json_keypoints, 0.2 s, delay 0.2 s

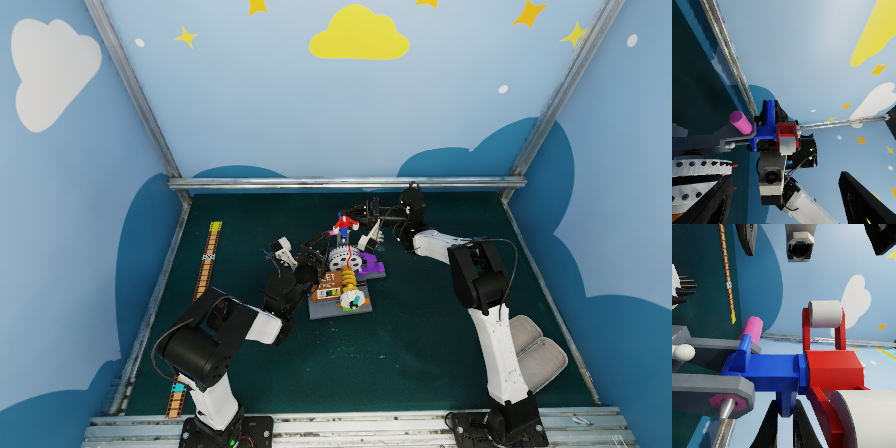R 503 30 186, 7 100 3, -9 -2 100, 12. L 392 84 196, 86 -51 7, -10 -3 99, 80. Camera -112 78 906, 63 -3 -78, -2 -100 2
{"right": {"points": [494.4, -90.0, 182.3, 504.5, 30.0, 169.9, 501.8, 29.3, 201.9]}, "left": {"points": [288.7, 145.1, 187.5, 386.7, 82.6, 245.8, 396.7, 85.3, 146.3]}}

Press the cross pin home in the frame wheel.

{"right": {"points": [498.7, -90.2, 176.2, 506.7, 29.2, 162.2, 510.5, 29.5, 181.8]}, "left": {"points": [240.9, 155.9, 182.3, 343.9, 92.0, 231.3, 351.3, 110.3, 129.1]}}
